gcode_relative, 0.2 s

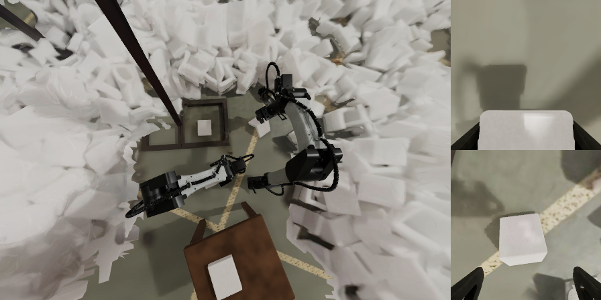R 364 -270 148, 22 3 -98, 42 -91 7, 94. L 70 -1 25, -5 12 -99, -92 -40 0, 85. Camera 74 -6 772, 17 -5 -98, -8 -100 4

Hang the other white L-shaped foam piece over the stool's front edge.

T1 G91 G1 X5.8 Y3.3 Z-16.3 A-1.0 B1.4 C2.0 S94.0
T2 G91 G1 X0.0 Y-0.2 Z1.2 A-0.3 B-0.1 C0.0 S83.8
